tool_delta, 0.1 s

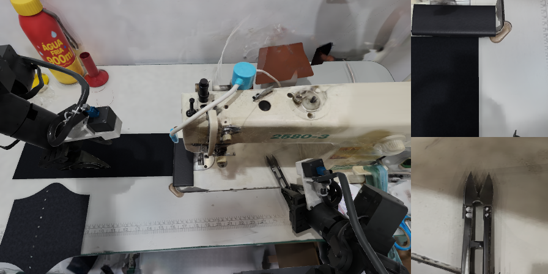R 213 536 158, -27 64 72, 94 3 33, 20. L -180 422 193, 57 82 0, 3 -2 -100, 45. Camera 552, 3 88 48, 100 -4 0

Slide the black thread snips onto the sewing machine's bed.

R516474508510501488480 L500500500500500500501
